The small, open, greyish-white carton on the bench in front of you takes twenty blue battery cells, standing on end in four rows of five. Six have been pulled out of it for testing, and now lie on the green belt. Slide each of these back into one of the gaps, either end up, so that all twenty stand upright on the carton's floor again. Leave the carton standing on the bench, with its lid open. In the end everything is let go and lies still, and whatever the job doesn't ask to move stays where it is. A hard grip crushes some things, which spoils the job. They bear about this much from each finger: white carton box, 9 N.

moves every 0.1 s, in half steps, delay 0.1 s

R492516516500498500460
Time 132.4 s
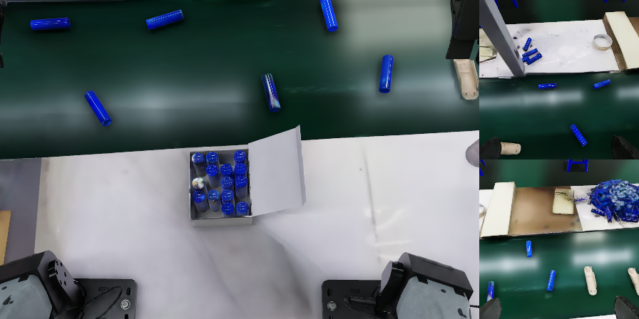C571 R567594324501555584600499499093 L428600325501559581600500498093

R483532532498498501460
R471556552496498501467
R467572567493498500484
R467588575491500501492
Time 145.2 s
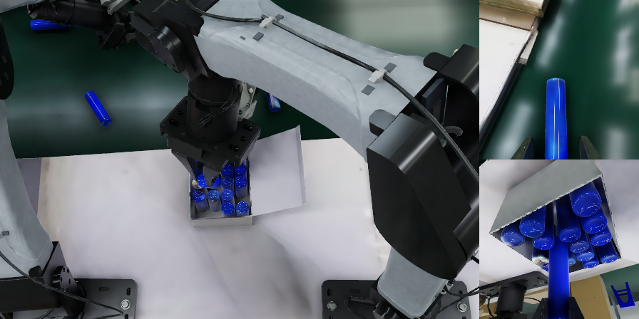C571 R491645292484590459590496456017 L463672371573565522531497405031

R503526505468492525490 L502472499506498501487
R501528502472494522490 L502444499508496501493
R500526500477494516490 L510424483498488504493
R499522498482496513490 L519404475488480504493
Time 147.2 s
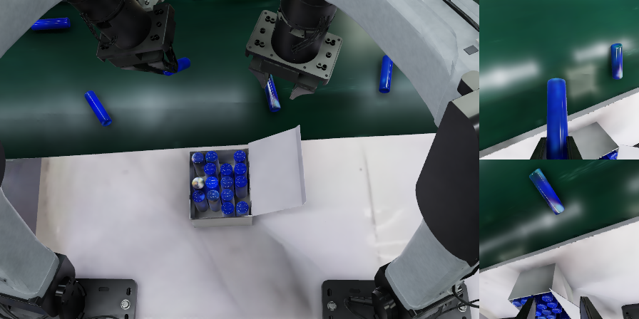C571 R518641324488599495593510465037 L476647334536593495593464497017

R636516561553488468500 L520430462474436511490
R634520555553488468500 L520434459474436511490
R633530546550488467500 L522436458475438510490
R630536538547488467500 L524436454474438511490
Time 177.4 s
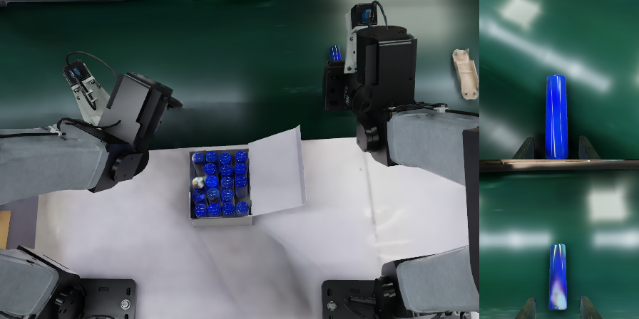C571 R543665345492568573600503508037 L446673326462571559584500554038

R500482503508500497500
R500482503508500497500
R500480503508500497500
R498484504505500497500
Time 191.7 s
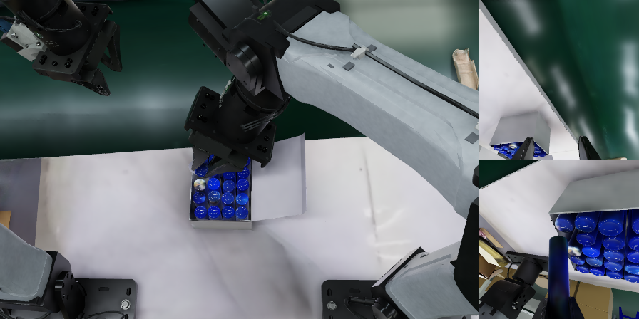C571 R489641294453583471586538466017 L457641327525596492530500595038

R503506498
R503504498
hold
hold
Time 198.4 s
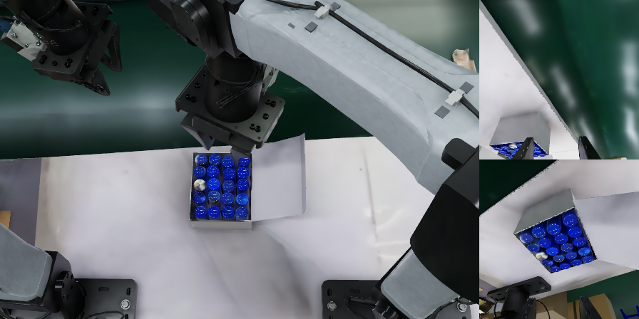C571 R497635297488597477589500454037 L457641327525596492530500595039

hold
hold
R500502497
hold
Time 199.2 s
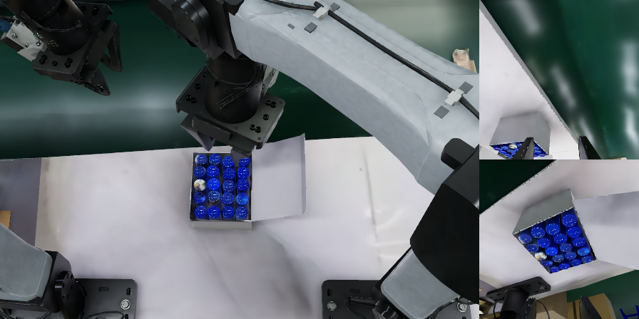C571 R497635297488597477589500454037 L457641327525596492530500595039

done
